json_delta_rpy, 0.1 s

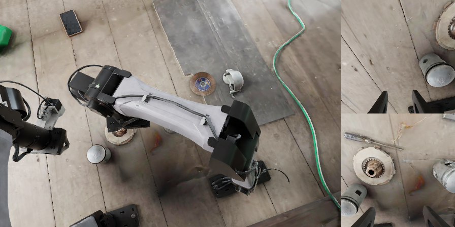R 265 56 122, 1 1 -100, -17 -98 -1, 69. L 266 278 120, 0 0 -100, -36 -93 0, 37. Camera 88 -11 688, 29 -9 -95, -30 -95 0

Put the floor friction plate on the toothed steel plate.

{"right": {"position": {"x": -0.9, "y": -0.1, "z": 0.6}, "rotation": {"roll": -0.1, "pitch": -0.1, "yaw": 0.0}, "grip": 0.76}, "left": {"grip": 0.39}}
